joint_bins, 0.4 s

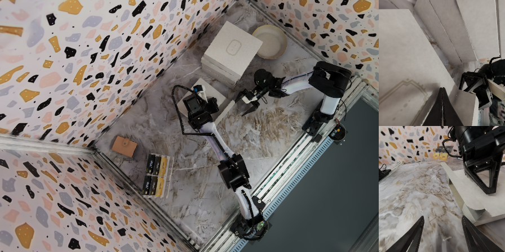R joints 13 115 41 37 -60 -27, 340 -78 45, 20 94 -29, 97 -23 -7, 69. L joints -24 143 117 -37 48 -6, 459 -36 57, -3 -80 -60, -49 -51 70, 0. Camera 367 282 1164, 10 -13 -99, -79 -62 0

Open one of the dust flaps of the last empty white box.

151 119 97 190 173 175 189 128 128 128 128 127 128 0
